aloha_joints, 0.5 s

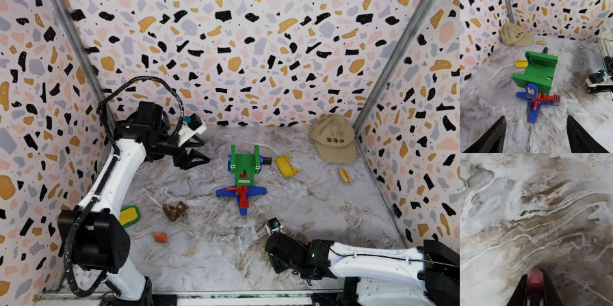R joints 65 70 28 -25 18 37, 151 -107 28, 45 20 -87, 41 -91 0, 15. L joints -6 95 94 -58 54 50, 359 128 295, 22 -85 -48, -96 -27 3, 65. Camera -139 70 867, 65 -3 -76, -2 -100 3
[-0.104, 1.663, 1.646, -1.007, 0.948, 0.878, 0.71, 1.134, 1.227, 0.490, -0.441, 0.309, 0.644, 0.16]

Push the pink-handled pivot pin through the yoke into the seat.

[-0.118, 1.638, 1.580, -0.885, 0.948, 0.852, 0.34, 1.053, 1.139, 0.641, -0.497, 0.148, 0.597, 0.00]
